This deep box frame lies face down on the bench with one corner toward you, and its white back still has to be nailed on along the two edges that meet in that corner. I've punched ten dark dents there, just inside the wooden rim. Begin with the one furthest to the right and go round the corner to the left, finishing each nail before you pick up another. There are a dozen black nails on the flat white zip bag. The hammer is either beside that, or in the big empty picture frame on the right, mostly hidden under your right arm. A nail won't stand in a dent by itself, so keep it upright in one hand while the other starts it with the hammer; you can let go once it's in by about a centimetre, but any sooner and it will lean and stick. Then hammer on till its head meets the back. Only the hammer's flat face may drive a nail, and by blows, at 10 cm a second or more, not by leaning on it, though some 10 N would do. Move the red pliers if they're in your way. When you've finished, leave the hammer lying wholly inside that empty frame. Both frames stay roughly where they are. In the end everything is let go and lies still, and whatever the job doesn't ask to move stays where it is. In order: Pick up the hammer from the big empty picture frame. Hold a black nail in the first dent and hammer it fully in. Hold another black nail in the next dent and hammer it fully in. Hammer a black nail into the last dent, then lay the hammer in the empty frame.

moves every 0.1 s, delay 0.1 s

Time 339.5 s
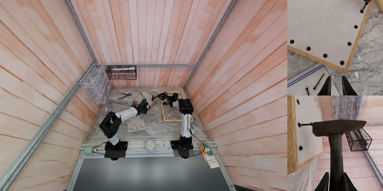C551 R551684408403496525506400505021 L506696366521583551596493472017

R498464493497499500490 L506454517504492487500
R498495493496499500490 L507455517504492487500
R498530495494499500490 L507457517504492487500
R498558497492499500490 L506458517504492487500
R498572497492499500490 L506459518504492487500
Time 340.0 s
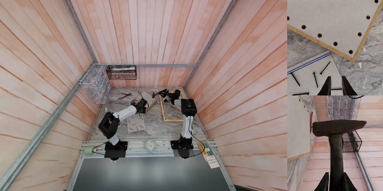C551 R551673407403495525505400500021 L501694362515590542598493480017

R498579496492499500490 L506460517503492487500
R498575495493499500490 L506461518504492488500
R498539494496499500490 L506463518503492488500
R498509493 L505466519503492489500
R498498493496499499490 L505468520503492489500
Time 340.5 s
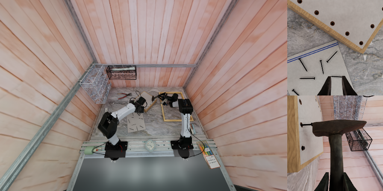C551 R551687408403495525506400503021 L495692359511594531599492489017

R498484493496499499490 L505472520503492490500
R498471493496499499490 L504476520502492490500
R498464493497498499490 L504480521502493491500
R498494493496498500490 L504483522502492491500
R498529495495498500490 L505486523501492492500
